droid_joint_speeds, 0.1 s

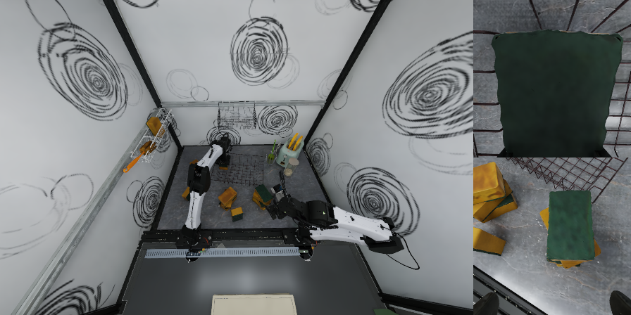R joints 73 44 49 -60 24 38, 125 -133 204, 54 37 -75, 49 -87 -8, 92. L joints -19 132 122 -71 -3 -12, 459 151 101, 17 0 -99, -14 -99 -3, 53. Camera -129 65 889, 64 -1 -77, -2 -100 0

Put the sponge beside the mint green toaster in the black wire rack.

[-0.01, 0.03, 0.01, 0.01, 0.00, -0.01, 0.00, 0.00, 0.00, 0.00, 0.00, 0.00, 0.00, 0.80]
